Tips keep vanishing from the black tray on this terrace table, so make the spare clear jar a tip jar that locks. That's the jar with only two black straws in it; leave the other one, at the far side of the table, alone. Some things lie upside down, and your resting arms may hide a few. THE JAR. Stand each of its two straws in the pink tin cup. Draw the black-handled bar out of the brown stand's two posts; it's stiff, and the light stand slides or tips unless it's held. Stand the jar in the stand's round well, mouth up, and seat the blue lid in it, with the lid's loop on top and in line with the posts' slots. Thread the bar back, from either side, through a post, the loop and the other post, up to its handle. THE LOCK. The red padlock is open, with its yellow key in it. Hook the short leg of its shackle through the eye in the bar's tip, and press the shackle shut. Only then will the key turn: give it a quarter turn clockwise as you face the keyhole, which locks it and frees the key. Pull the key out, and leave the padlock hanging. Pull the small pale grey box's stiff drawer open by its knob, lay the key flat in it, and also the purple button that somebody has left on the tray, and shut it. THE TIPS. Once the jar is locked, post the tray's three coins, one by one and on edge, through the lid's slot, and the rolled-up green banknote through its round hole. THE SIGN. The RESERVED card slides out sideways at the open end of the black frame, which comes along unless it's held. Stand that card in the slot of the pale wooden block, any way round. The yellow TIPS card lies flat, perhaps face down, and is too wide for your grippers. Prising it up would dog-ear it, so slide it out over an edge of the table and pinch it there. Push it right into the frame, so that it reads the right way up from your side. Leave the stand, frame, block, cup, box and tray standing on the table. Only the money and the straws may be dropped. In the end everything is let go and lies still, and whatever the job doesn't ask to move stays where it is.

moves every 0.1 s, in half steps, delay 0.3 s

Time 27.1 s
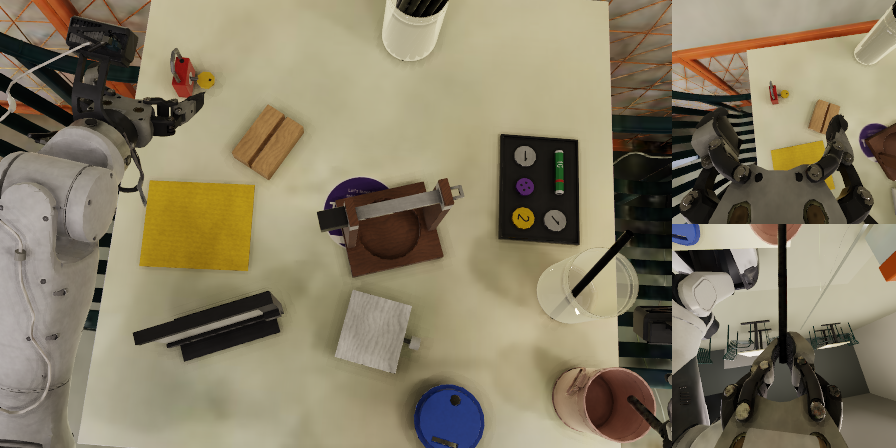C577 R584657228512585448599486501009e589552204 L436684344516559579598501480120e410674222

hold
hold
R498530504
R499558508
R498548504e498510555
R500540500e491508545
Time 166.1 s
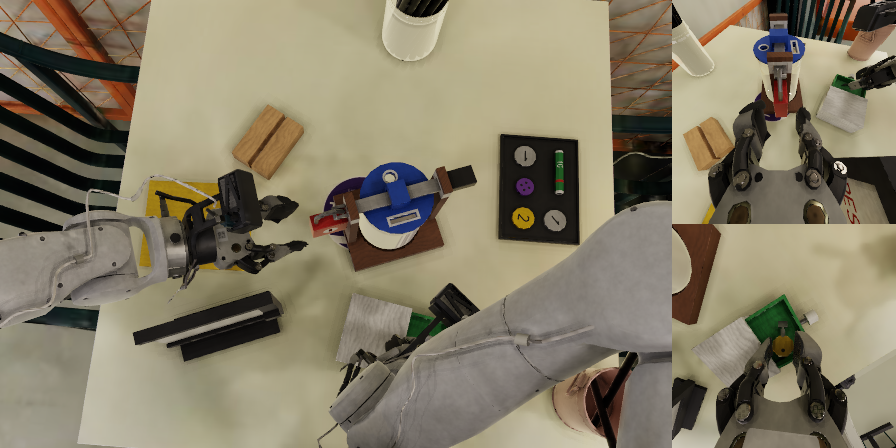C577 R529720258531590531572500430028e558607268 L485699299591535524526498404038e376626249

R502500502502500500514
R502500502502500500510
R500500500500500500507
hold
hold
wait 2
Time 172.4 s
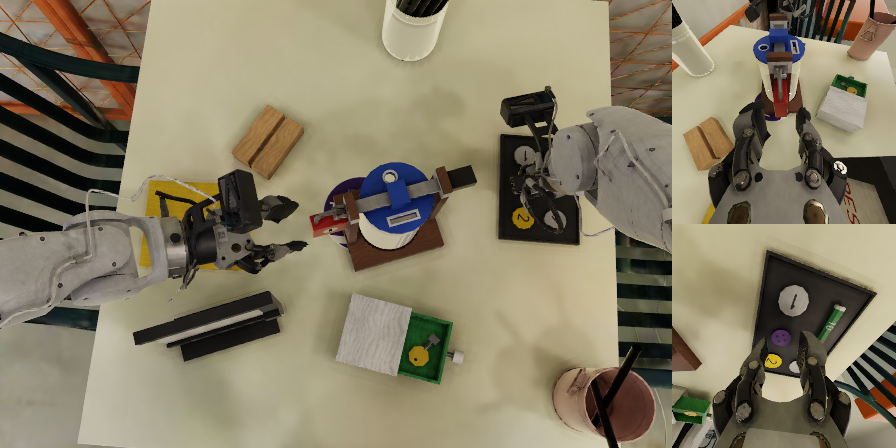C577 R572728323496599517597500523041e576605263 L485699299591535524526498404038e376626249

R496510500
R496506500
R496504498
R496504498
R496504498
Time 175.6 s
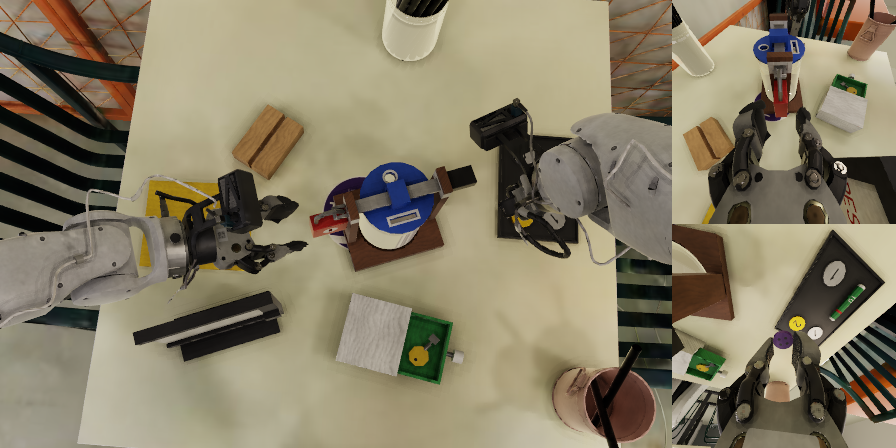C577 R560709309494599514589499546025e578584256 L485699299591535524526498404038e376626249

R470484465500484500490
R462490454500480500490
R453490443500476500490e503482488
R470492463500484500490e507490489
R470500463500484502490
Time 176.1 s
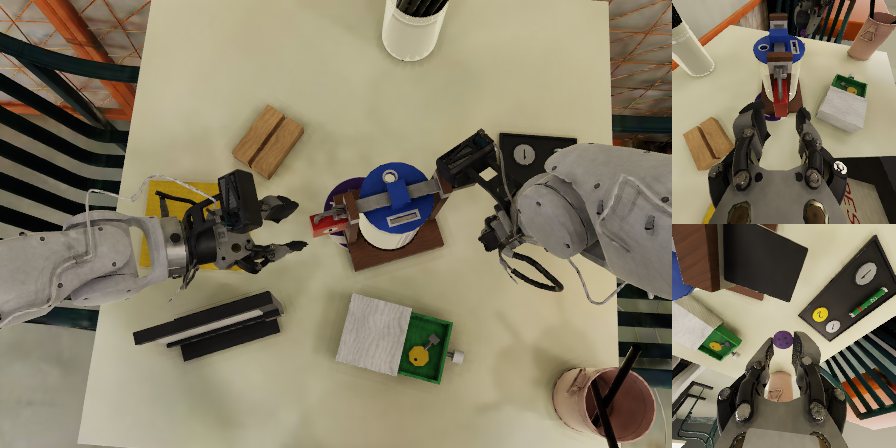C577 R550703298491599512580500560025e577576252 L485699299591535524526498404038e376626249

R464506454502480500490
R457510441500476500490
R471504461500484500490
R474512463500484500490
R467522456502478502490e495516513
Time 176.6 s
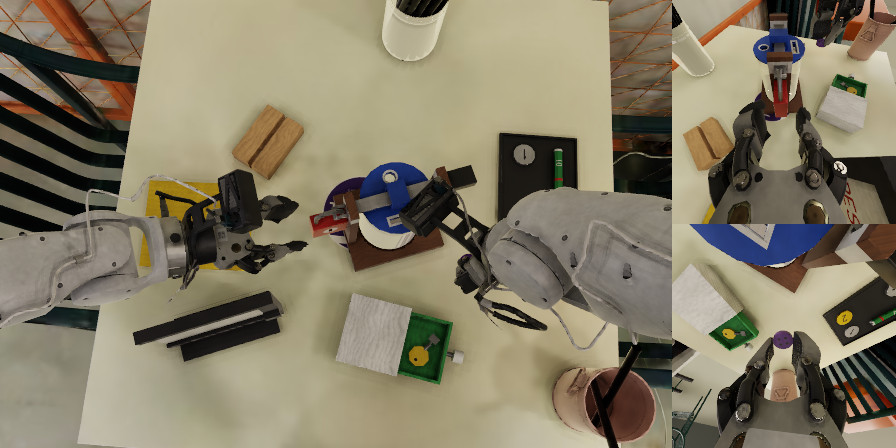C577 R542704287490599511569499572025e577574251 L485699299591535524526498404038e376626249

R463528444500476502490e496520515
R473520457498484502490
R478516466500488500490
R481516472502488500490
R482516470498488502490
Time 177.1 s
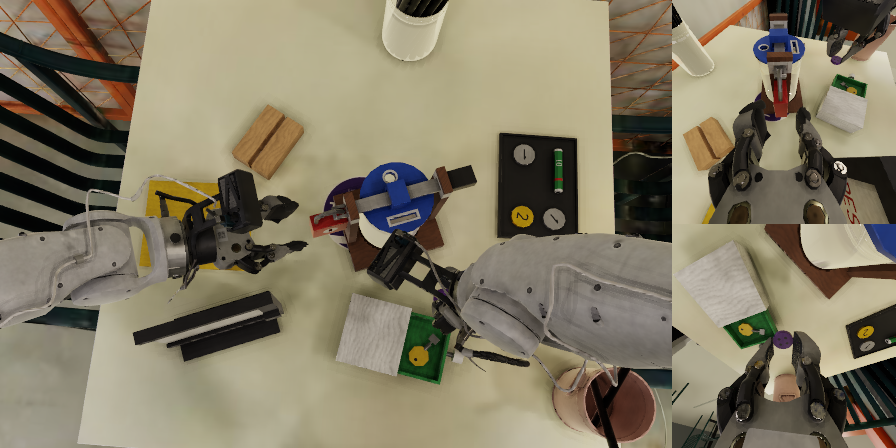C577 R533708274487599509554500584025e574576254 L485699299591535524526498404038e376626249

R487514477498490502490
R490510483500492500490
R492508485500494500490
R493506489500494500490
R493506491502494500490
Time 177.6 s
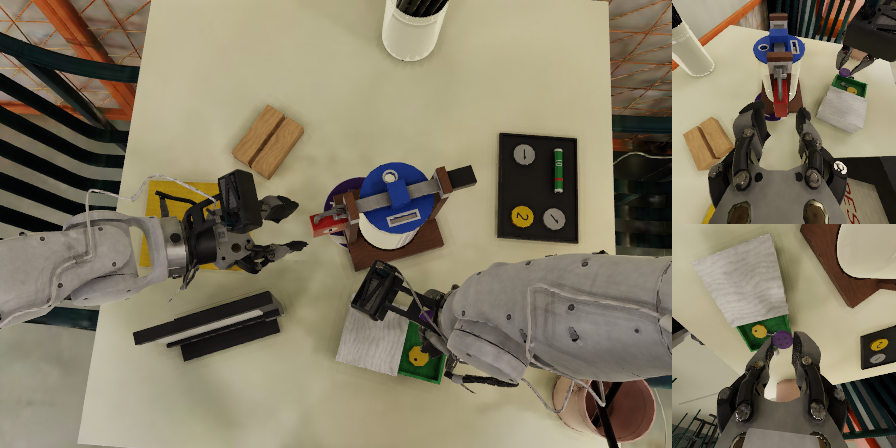C577 R529712268485599508546500589025e571579257 L485699299591535524526498404038e376626249

R493506491
R493506489500494500490
R495504493
R496502496e506506501
Re510504499
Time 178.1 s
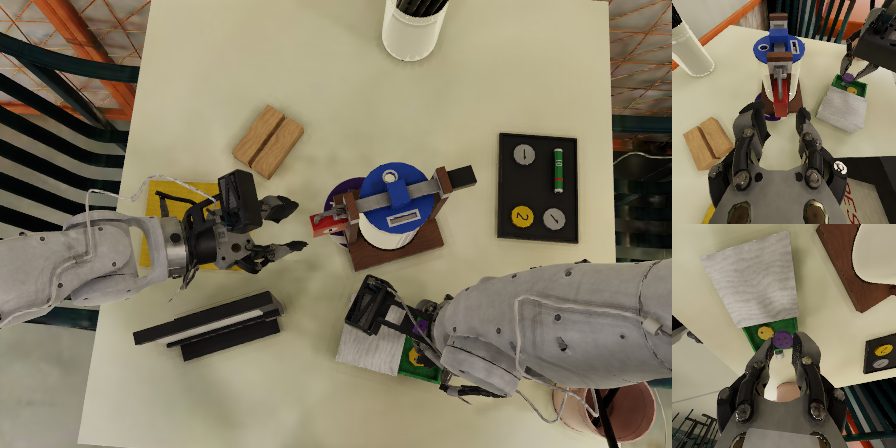C577 R527714265485599508542499591025e570580258 L485699299591535524526498404038e376626249

hold
hold
hold
hold
hold
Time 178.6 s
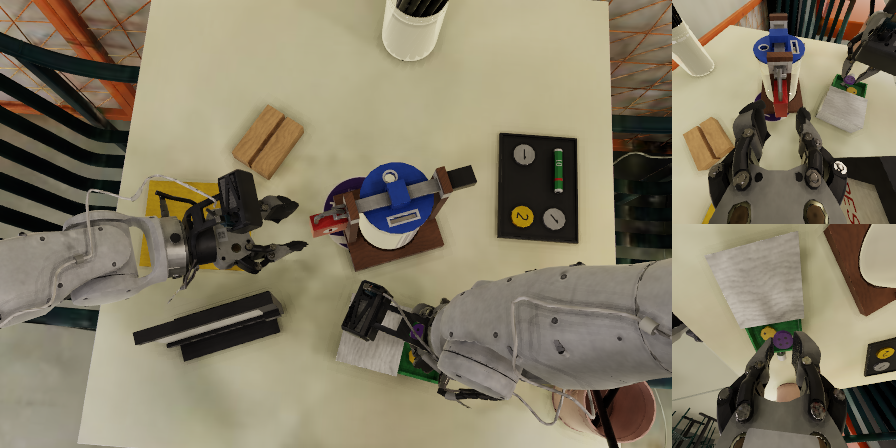C577 R526715264485599507540500591025e570582259 L485699299591535524526498404038e376626249

R502510502
R502520504
R502518502
R502516502
R502516502
R504518502
R504514500
R502512500
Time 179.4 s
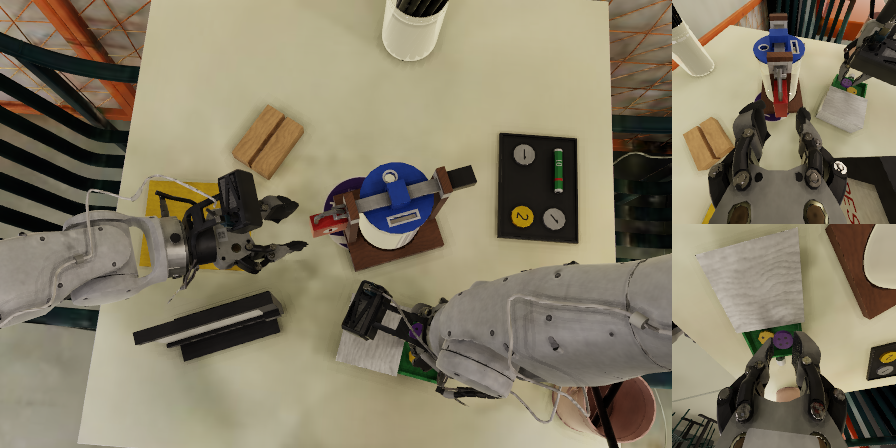C577 R526718264484598507540500591025e569584260 L485699299591535524526498404038e376626249

R502514502
R502516502
R502512502
R502506500
Re508504499
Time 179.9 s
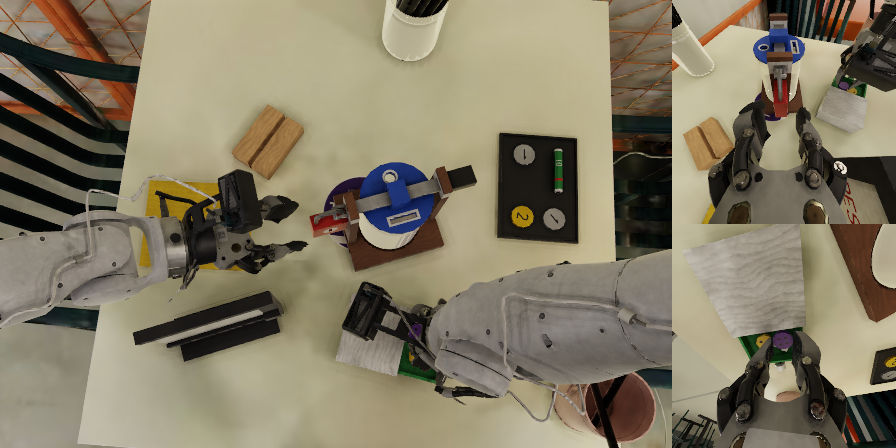C577 R526721264484598507540500591025e569587261 L485699299591535524526498404038e376626249

hold
hold
hold
hold
R500500502500500502514
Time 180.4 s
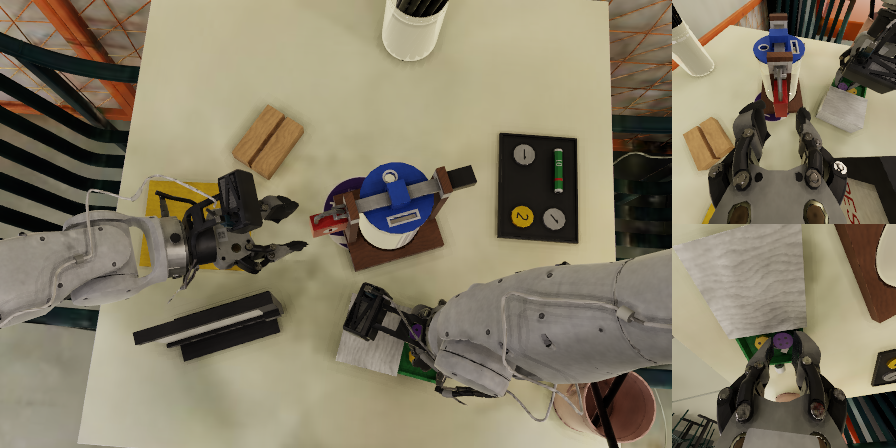C577 R527723264485599507540500591025e570589262 L485699299591535524526498404038e376626249

R500500502500500502509
R500500500500500500506
hold
hold
hold
hold
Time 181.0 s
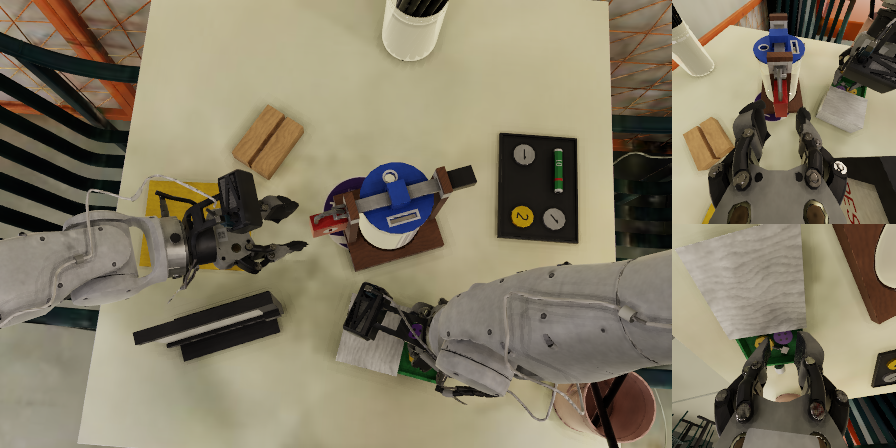C577 R527722264484598507540500592034e570588261 L485699299591535524526498404038e376625249

hold
R502472500 L493470495498506514540
R502444500 L489440491495512529540
R524452517502500504500 L498424486499514528540
R550474532507498505500 L509434477503514526540
R558488530506500503500 L511454475500512520539
R556482528509496507504e554486466 L517462474500510518525
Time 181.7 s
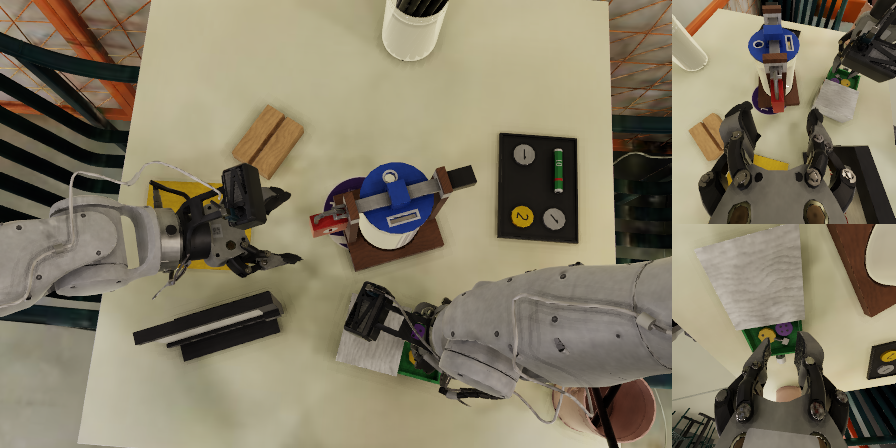C577 R527716264484598507540500592033e572584259 L483693297586548518522498402075e374619249

R560478531511492511500e563484456 L520472467500512520510
R562478529511496511500 L526472463502514518500
R549470521516490512500 L533484456501516524500e523492528
R538460512520482516500 L542496445499518528500e541494542
R524460495520480516500 L548516444499520528500
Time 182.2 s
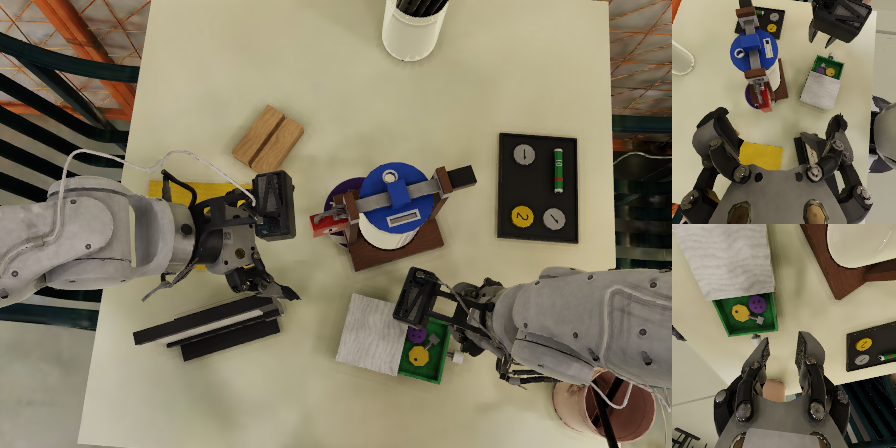C577 R540712271476596513534496594037e583578250 L486684289576565509511501401119e374611251

R513466488520482516500 L543536453501520528500
R505478489513488511500 L529530472500512518500
R501486488513490509500 L524538479500510516500
R494484485515486510500 L524554479501510522500
R495486478513488511500 L527558473501512522500
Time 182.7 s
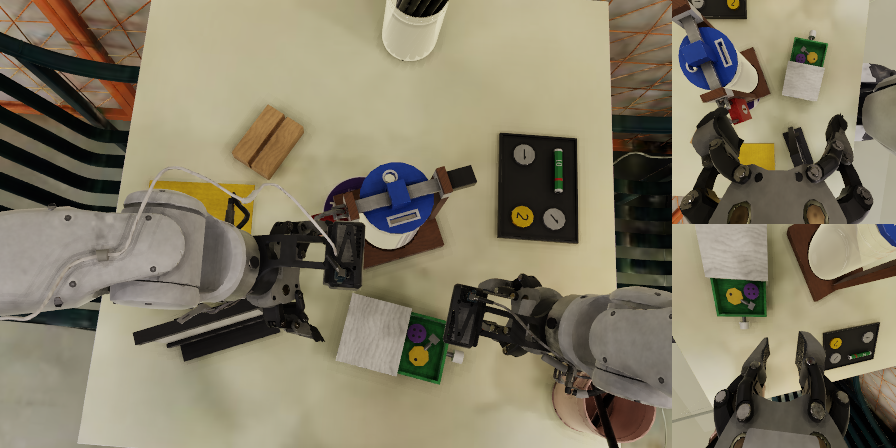C577 R546704273461589523521484597037e592573240 L494687278559581500497502400119e384609260

R496490480515488508500e524506479 L523560473500512520500
R494494479515488508500 L521564475502512520500e565536525
R491494477515488510500 L523568475503512522500e569542520
R496498484509492507500 L518540482499506512500
R496504480509492505500 L516538484501506510500
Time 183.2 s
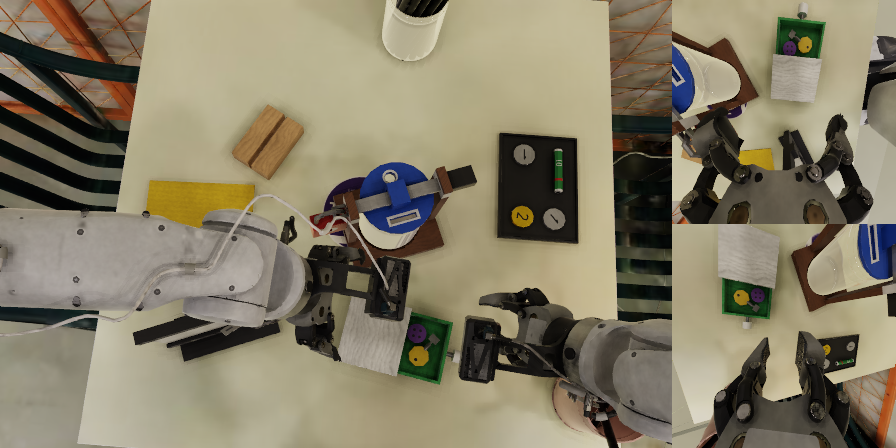C577 R546700269452582530511472595037e596573235 L500699272544590495487501401119e399612269

R491508477515490506500 L514556482502508516500
R490512467515488506500 L519570470502512520500
R493508475507494505500 L512542483501508512500
R486520469514496502500 L505514493
R477532460528494501500
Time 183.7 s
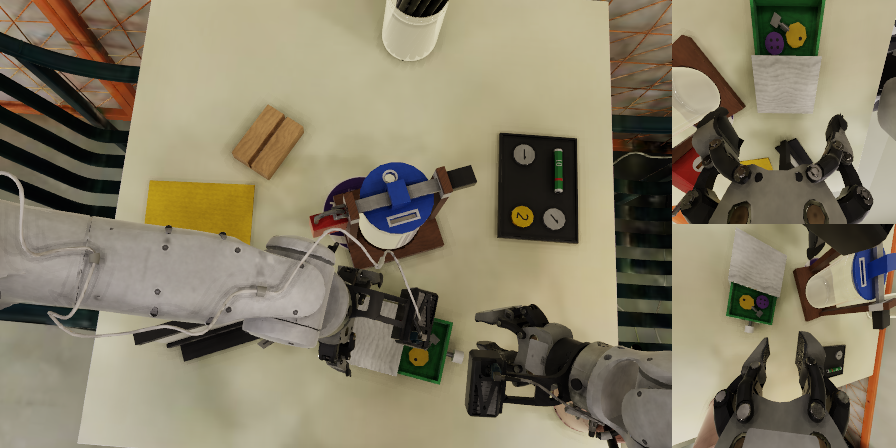C577 R544700265443574536502458591037e600577234 L505714267529596494478500402119e414620273

R468546449524506497500
R463546458519518494500
R472544465511524495500e523616509
R490546469506530495500e532614484
R510538481504528498500
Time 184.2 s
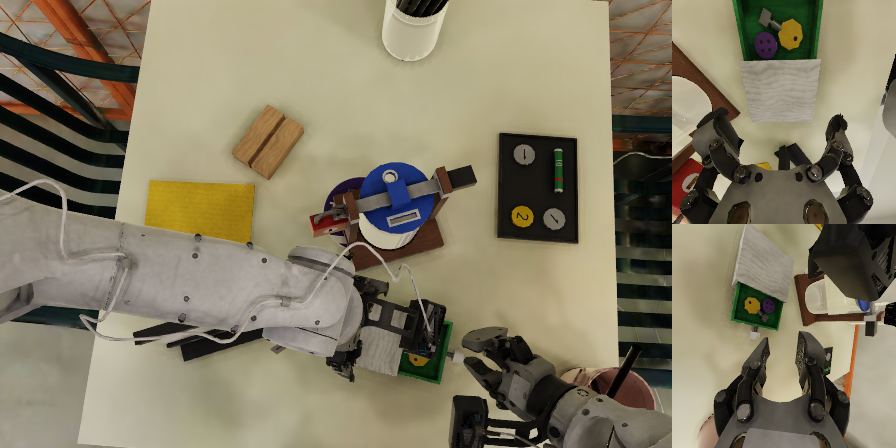C577 R540706260445566552501439579037e603591240 L506717265525597494476500403119e419622273

R512534481500516500500
R515528486500510498500e529538456
R513522490500508498500e534530448
R513516494500508500500
R512514497500506500500
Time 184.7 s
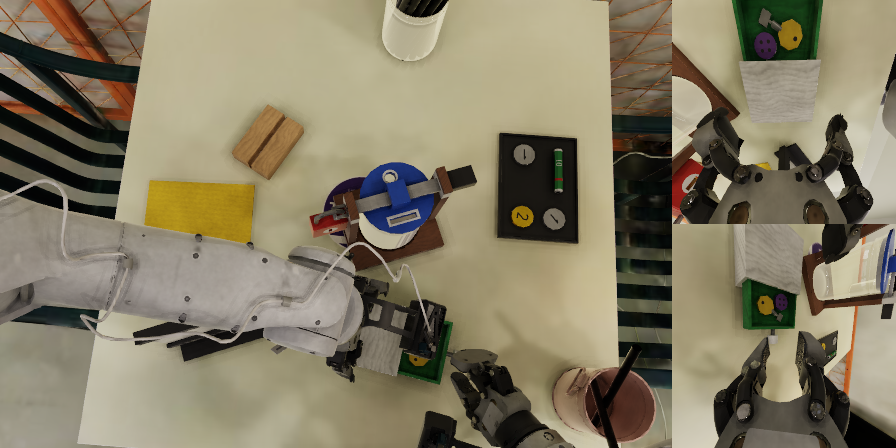C577 R539715254459564565513434574037e607613239 L506717265525597493476500403119e419622273

R510512497500506498500e521520457
R507512495502506498500e526522445
R512512497502508500500
R509512495
R504504498e511506473
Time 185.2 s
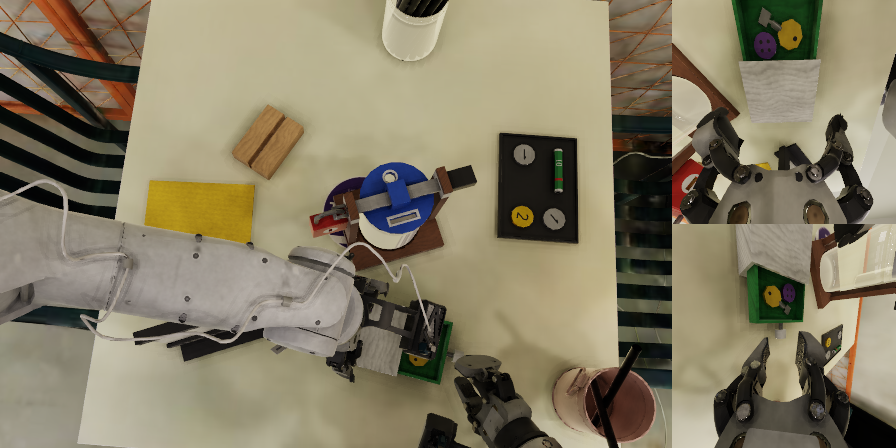C577 R542719253463564567516433573037e612618230 L506717265525597493476500403119e419622273

Re511504475
hold
hold
hold
hold
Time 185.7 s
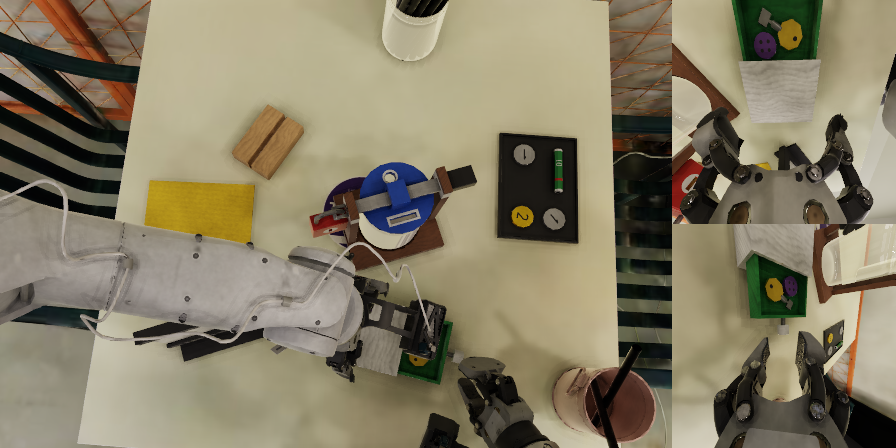C577 R543720253465564568518433572037e615621224 L506717265525597493476500403119e420622273

hold
R495510511 L504518500
R490522521500502498500 L510536499
R489526527e496528496 L512544497
R487526526e500528486 L512542497
R498516516500502500463 L506526499500500500460
R501506506500502500463 L502508500500500500460
R500502500500500500476 L502500502502500500460
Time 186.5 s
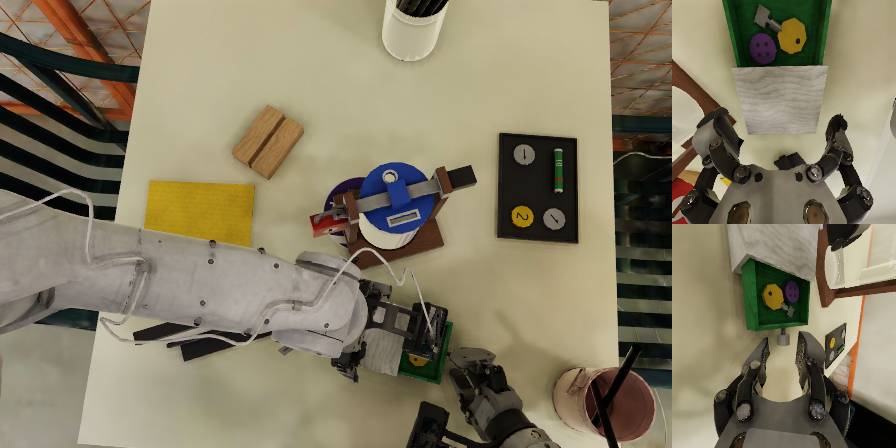C577 R541723256465564568517433572037e614624225 L508723265525597493476500403119e422625273

R500502500500500500482 L502500502502500500460
R500500500500500500482 L502500502500500500460
R500500502500500500482
R492502503
R485500506
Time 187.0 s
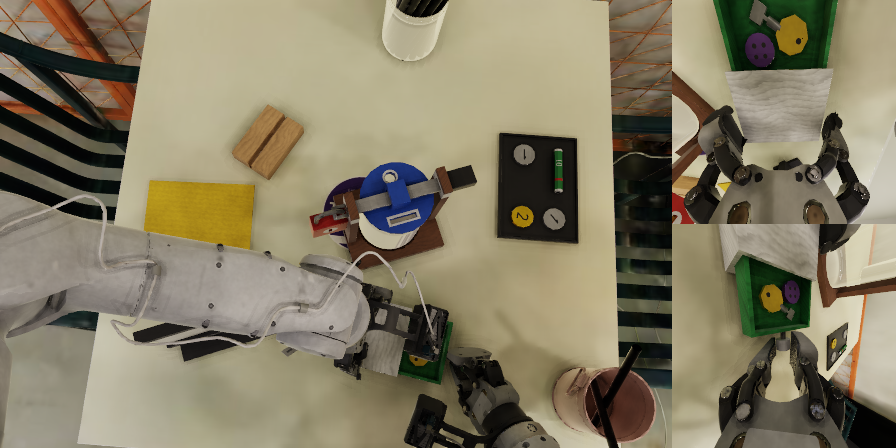C577 R541725258466564569518433572019e614627224 L508726265525597493475500403110e424627272

R465500510e491524507
R453502513e487532508
R463502510
R471502507
R473502507
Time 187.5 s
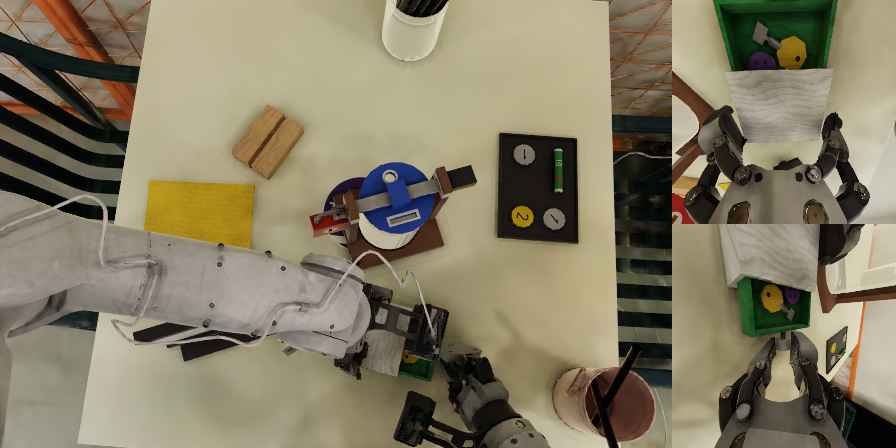C577 R537725259466564569518433572019e613629225 L508726265524597493475499403110e424627272

R475502507e494520499
R479502506e499520490
R485502506
R490502503
R490502503
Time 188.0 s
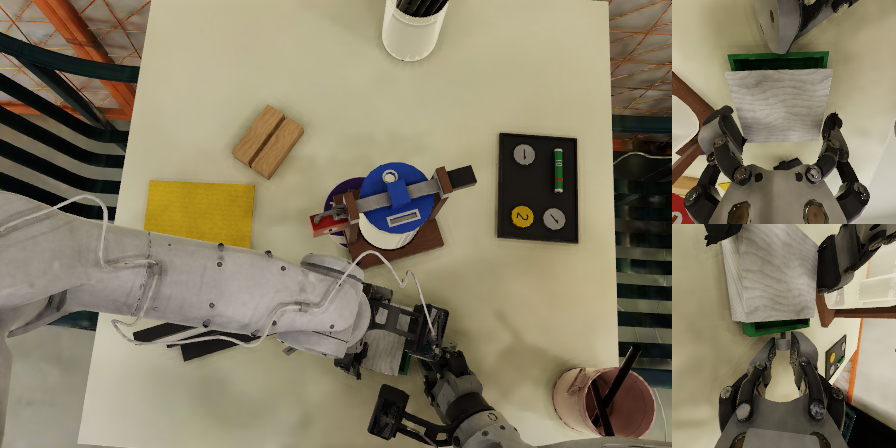C577 R528725261466564569518433572019e609635228 L508726265524597493475499403110e424627272

R490502503
R488502503e499512492
R489502505e499514490
R490502503
R492502501
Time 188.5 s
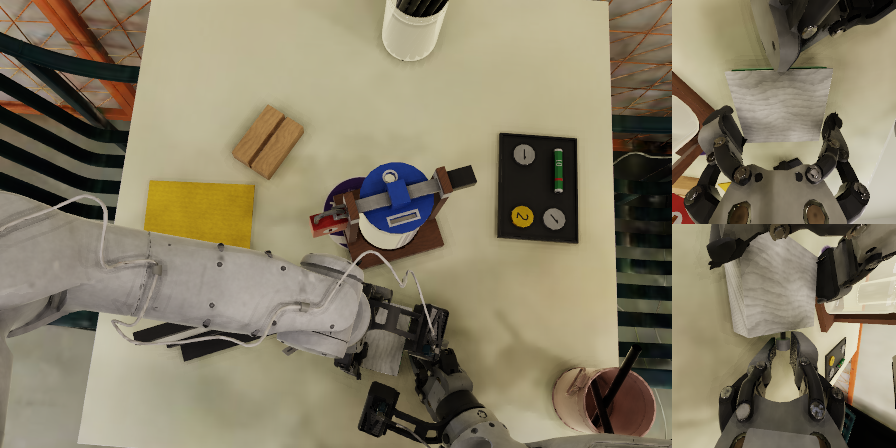C577 R525725262466564569519433572019e608637229 L508726265524597493475499403110e424627272

R492502501 L504500498
R492502501 L504500498
R492502501 L504500498
R492502501 L504500498
R492502501 L504500498
R492502501 L504500498
R492502501 L504500498
R492502501 L504500498
R492502501 L504500498
R492502501 L504500498
R492502501 L504500498
R494502501 L504500498
R496502500 L504500498
R496502500500496500518 L504500498502500498514
R496502500500498500518 L504500498502500498511
R496502500500498500515 L504500498500500498510
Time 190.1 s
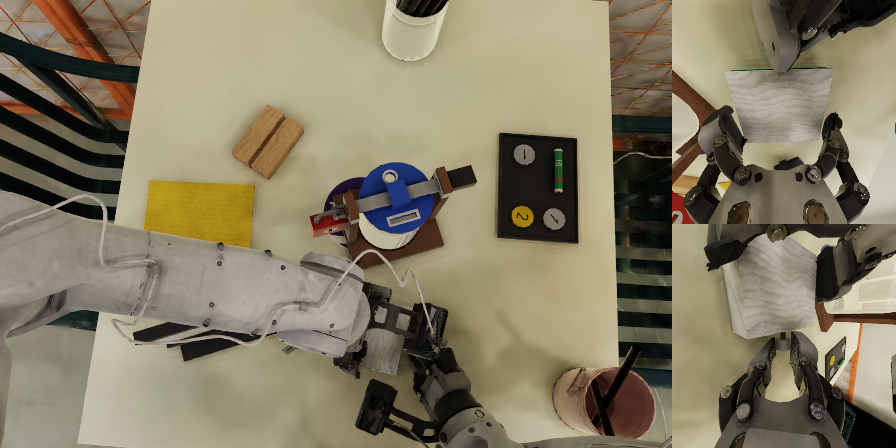C577 R525725262467564569519433572019e608638227 L508726265524597493476499403110e424627272

hold
hold
hold
hold
R510482481 L494470503
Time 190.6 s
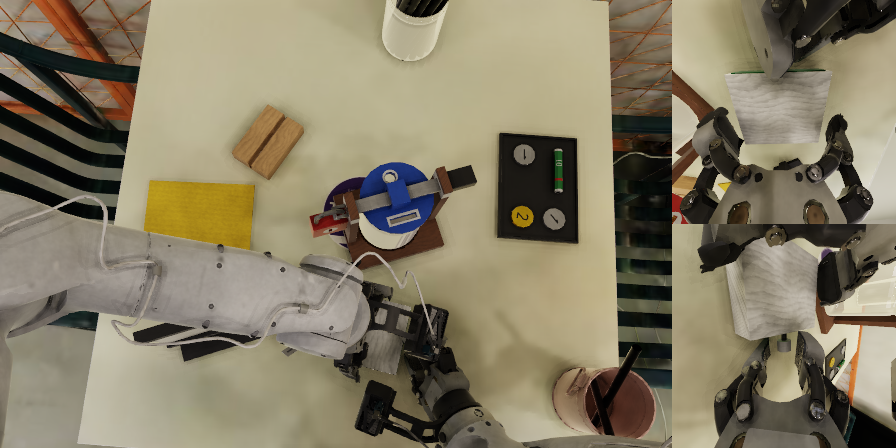C577 R524725262466564569519433572035e609638226 L508726265525597494476500403119e423626272

R520464461 L486442504
R541474475491508493500 L474432519500490500500
R557490504482514486500e527468459 L461440527496480502500
R548492519486512487500e520474467 L463454526496480504500
R550492529488514487506 L469452526496478502460
R554498536484516484506 L467444524496474502460e453484491
R545496537488512487500 L471450524498478502460e459488491
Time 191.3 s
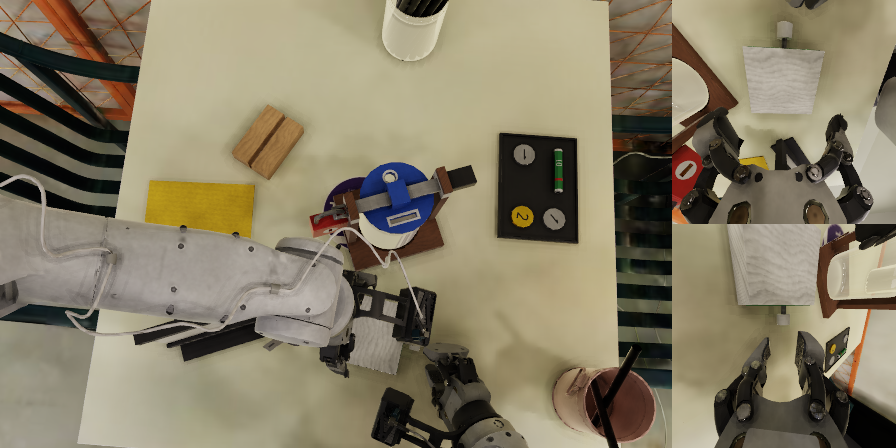C577 R532722257472571565517437576035e614633220 L503716267524597493483497402119e416621273

R545490539486512487500 L476450519496474502460
R559492540480516484500 L470442522494468505460
R541486540491512489500 L480456520498478502460
R543484539488512487500 L484460520500478500460
R556488534478516484500 L478454517496470502466
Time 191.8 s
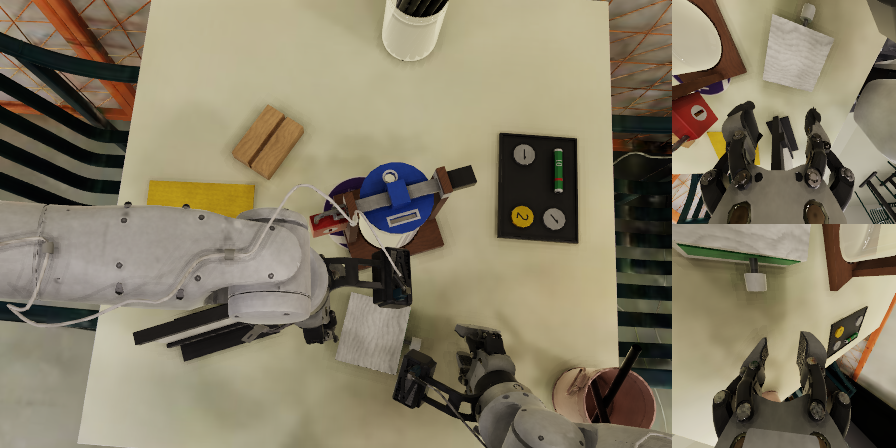C577 R545722264491584554519449584041e616627218 L494703272522597493508491401056e406616271

R541482540489512489500 L484462518498478502481
R541482538489510489500 L488470517500478502500
R554484532481514488500e499494506 L484470518498472502500
R547482537489512489500e498498504 L486474518500478502500
R546484535487512491500 L488480517500478502500
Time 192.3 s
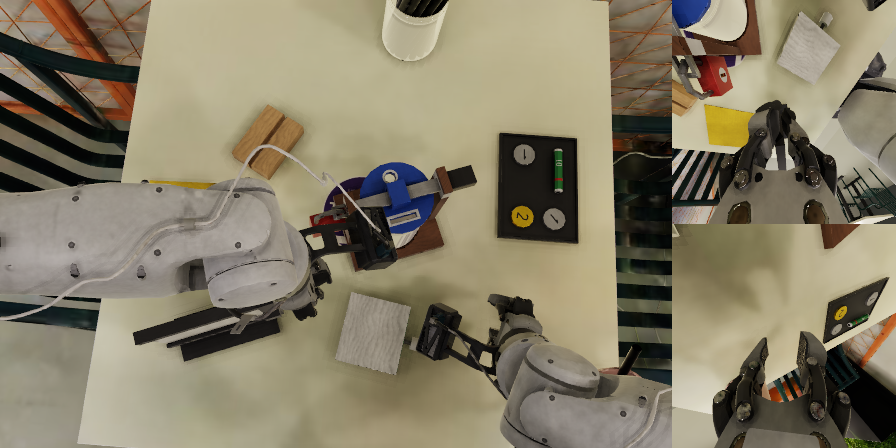C577 R557720271506591540524459588041e616623221 L489693276521598496530489405000e400612270

R556488528479514490500 L486484518500472502500
R553484538485514490500 L488486517500476500500
R551488538485512492500 L487492514500478500500
R557492538481514490500 L486496516500474502500
R559492542485514490500 L487498514500476502500
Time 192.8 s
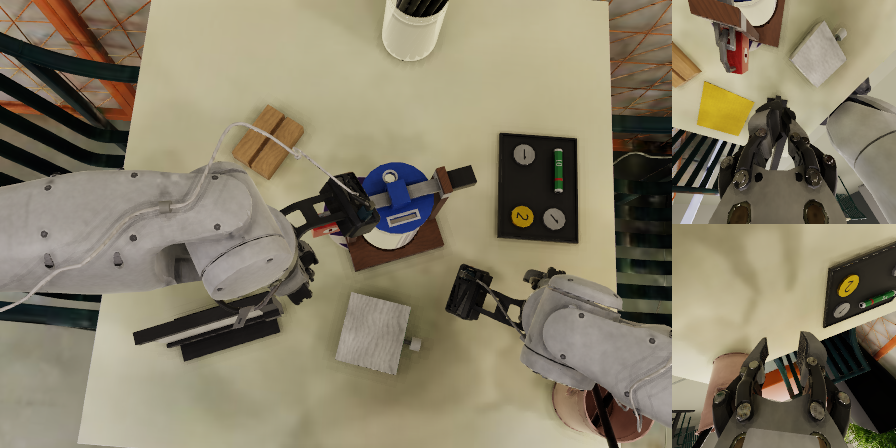C577 R570716278518596523531473591041e615621224 L485688281520598499551489415000e397610268

R553498544485514492500 L488502516502476502500
R556506546481516492500 L484508518502474502500
R552506548483514492500 L483510514500474502500
R533512559485514492500 L484516516500474502500
R516518567483514492500 L482522518502474500500
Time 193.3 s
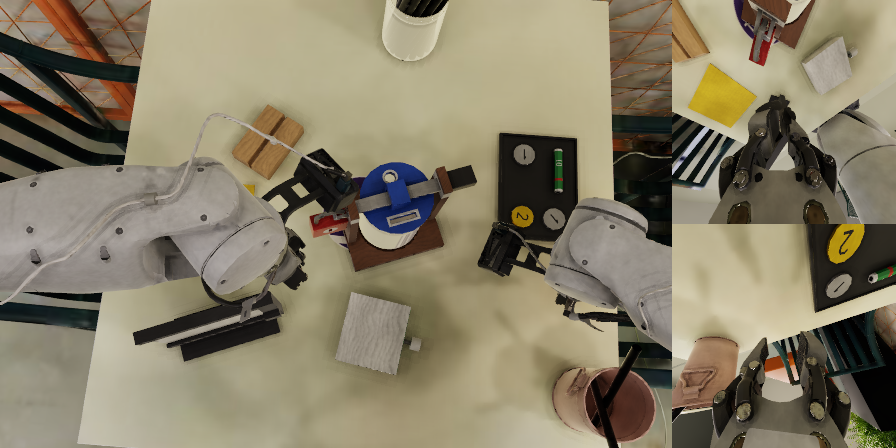C577 R583716286527596503540486591041e611621232 L482688285518598504569491428000e395611267

R508520568483512492500e421508586 L480524518502474502500
R485518560487510491500e416506578 L478528519502474502500
R468510556491506491500 L478534523502476502500
R452510554491504493500 L476538521502474502500
R471508529493502495500 L485522514500484502500
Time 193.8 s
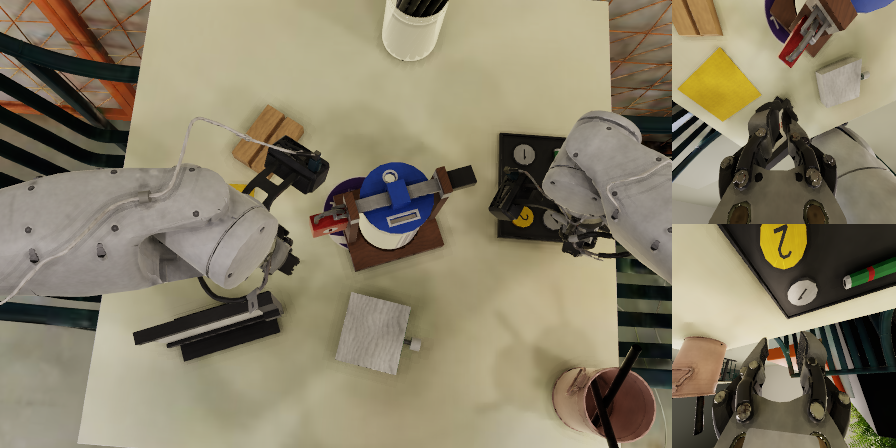C577 R588720301532594485549498587041e597623248 L477693289515598510584493446000e393614266

R489504509e470490520 L482532516502482502500
R504502500e489478511 L475546531506474501500
R508496503 L474548523502476504500
R504496502 L477548525502478504500
L482552532506476501500
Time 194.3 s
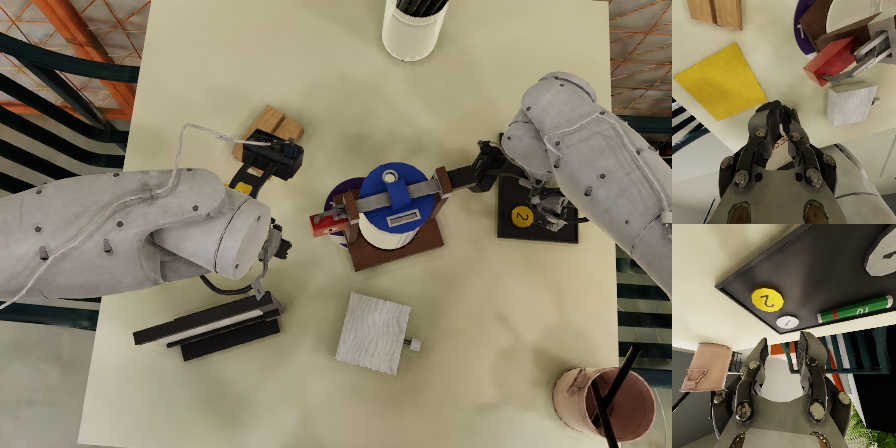C577 R581722309534592479551501586041e582625259 L473701294511598515593495463000e393620265

Re491482507 L479554529506476501500
Re489480509 L487534514502486502500
R506496503 L491528513502488504500
L494524521506488503500
L489522525507490505500
